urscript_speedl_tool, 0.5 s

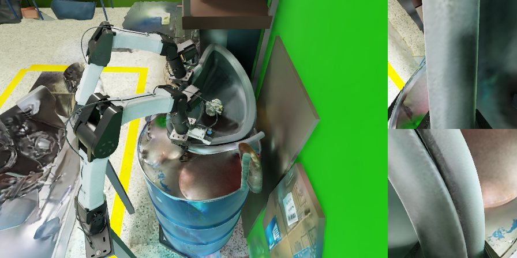R -20 717 529, 21 98 0, -35 8 -93, 55. L -35 720 855, 27 96 11, 88 -19 -44, 38. Camera 858, 0 77 64, 100 0 0

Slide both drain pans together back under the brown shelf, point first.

speedl(in_tool([0.027, 0.001, 0.007, 0.02, -0.02, -0.06]), a=5) # right
rq_move(122) # right
speedl(in_tool([-0.010, 0.011, -0.002, 0.03, 0.01, -0.07]), a=5) # left
rq_move(169) # left
